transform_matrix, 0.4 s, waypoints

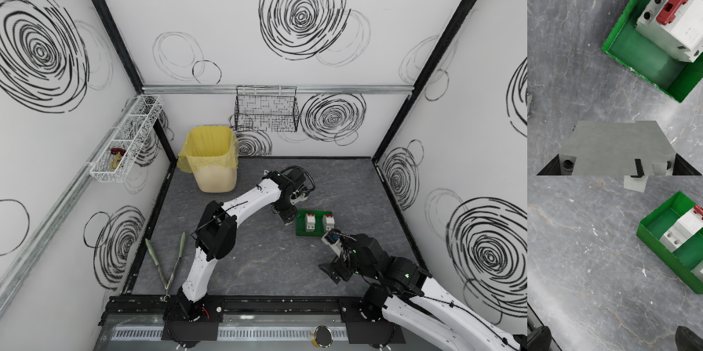R 136 -165 141, 46 47 -76, 71 -70 0, 90. L 323 -23 114, 13 -15 -98, -86 -51 -4, 72. Camera -130 64 888, 65 0 -76, 0 -100 0
right matrix: 0.531 0.714 0.456 0.136 0.539 -0.700 0.468 -0.165 0.653 -0.003 -0.757 0.141; gripper: 0.090
left matrix: 0.491 -0.861 0.132 0.323 -0.850 -0.507 -0.146 -0.023 0.193 -0.040 -0.980 0.114; gripper: 0.072

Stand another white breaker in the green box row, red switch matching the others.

right matrix: 0.530 0.718 0.451 0.136 0.546 -0.696 0.466 -0.165 0.648 -0.001 -0.761 0.141
left matrix: 0.120 -0.988 0.097 0.323 -0.962 -0.140 -0.233 -0.067 0.244 -0.065 -0.968 0.140; gripper: 0.031
